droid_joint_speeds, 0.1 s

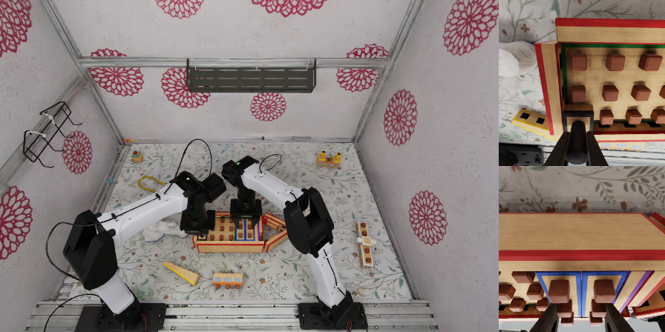R joints 39 124 106 -84 -13 37, 262 -40 93, -27 5 -96, 1 -100 -6, 45. L joints -42 99 80 -73 0 -43, 225 103 114, -2 4 -100, 2 -100 -4, 17. Camera -130 -65 890, 63 1 -77, 0 -100 -1

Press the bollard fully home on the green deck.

[-0.01, -0.01, -0.01, 0.01, -0.01, -0.04, 1.00, -0.01, 0.00, -0.01, 0.01, 0.00, 0.01, 1.00]
